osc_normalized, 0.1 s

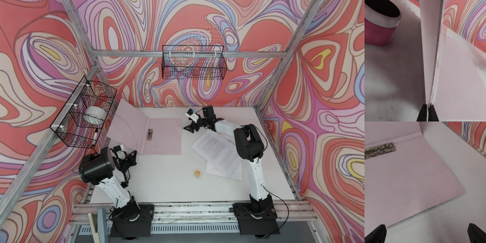R 512 18 81, 36 78 -52, 91 -42 -1, 88. L 316 348 46, 91 -29 -31, -7 -82 57, 2. Camera -115 72 873, 63 -2 -78, -2 -100 1

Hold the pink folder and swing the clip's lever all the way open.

[-0.004, 0.031, -0.030, 0.009, 0.001, 0.017, -0.83, 0.000, 0.003, -0.005, -0.025, 0.008, -0.002, 1.00]
